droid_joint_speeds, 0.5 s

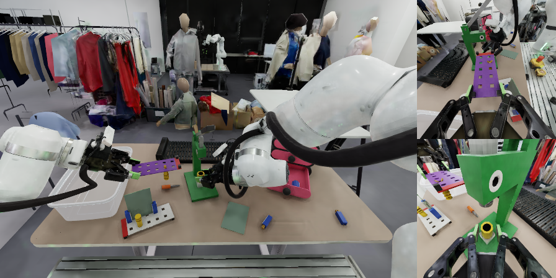R joints 72 14 -35 -134 139 140 -149, 483 16 64, 45 79 -42, 87 -49 1, 45. L joints -40 -31 39 -160 -64 138 122, 408 240 156, 25 -83 -49, -96 -29 0, 71. Camera -118 11 589, 86 -3 -50, -2 -100 2

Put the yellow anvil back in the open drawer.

[0.00, -0.01, 0.00, -0.01, 0.01, -0.02, 0.00, 0.94, 0.01, 0.00, 0.00, 0.00, -0.01, -0.01, 0.00, 0.63]
